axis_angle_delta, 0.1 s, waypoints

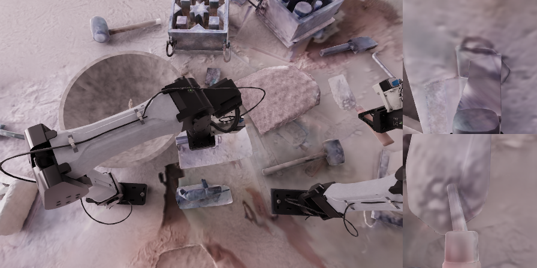R 285 -496 121, 44 22 -87, 35 -94 -7, 24. L 171 30 184, 0 -7 -100, -98 -21 2, 26. Camera 19 12 762, 27 3 -96, 5 -100 -2

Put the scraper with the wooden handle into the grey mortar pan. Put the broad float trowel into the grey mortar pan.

right position: 0.6 -0.6 2.0; rotation: -0.56 -0.82 -0.12 2.9; gripper: 0.0
left position: 0.6 -0.2 1.6; rotation: -0.93 -0.35 -0.10 3.2; gripper: 0.0
